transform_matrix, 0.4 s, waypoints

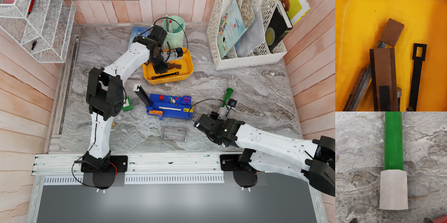R 192 -211 52, 60 -27 -76, -41 -91 0, 58. L 451 35 50, 19 -31 -93, -95 -30 -9, 22. Camera -18 20 808, 30 1 -95, -1 -100 -1
right matrix: 0.688 -0.414 0.596 0.192 -0.315 -0.910 -0.269 -0.211 0.654 -0.002 -0.757 0.052; gripper: 0.058
left matrix: 0.250 -0.950 0.186 0.451 -0.901 -0.299 -0.314 0.035 0.353 -0.089 -0.931 0.050; gripper: 0.022

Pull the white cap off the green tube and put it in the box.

right matrix: 0.688 -0.417 0.594 0.191 -0.310 -0.909 -0.279 -0.213 0.656 0.007 -0.754 0.052; gripper: 0.059
left matrix: 0.265 -0.952 0.151 0.442 -0.906 -0.299 -0.299 0.042 0.330 -0.058 -0.942 0.102
